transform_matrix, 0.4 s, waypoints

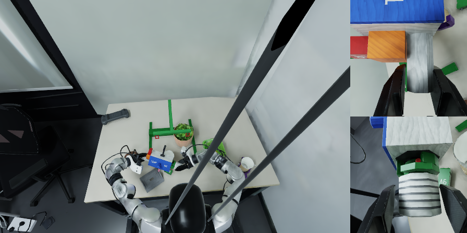R 278 16 141, -10 85 -51, 81 -23 -53, 51. L 346 198 148, 47 -73 -49, -44 29 -85, 24. Camera -59 41 1023, 62 -3 -78, -6 -100 -1
right matrix: 0.574 0.813 -0.097 0.278 0.469 -0.229 0.853 0.016 0.672 -0.535 -0.513 0.141; gripper: 0.051
left matrix: -0.765 -0.440 0.470 0.346 -0.616 0.288 -0.734 0.198 0.188 -0.850 -0.491 0.148; gripper: 0.024

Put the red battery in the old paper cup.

right matrix: 0.548 0.834 -0.069 0.284 0.487 -0.250 0.837 -0.021 0.680 -0.492 -0.543 0.176; gripper: 0.052
left matrix: -0.776 -0.422 0.468 0.345 -0.610 0.317 -0.726 0.193 0.159 -0.849 -0.504 0.151; gripper: 0.000
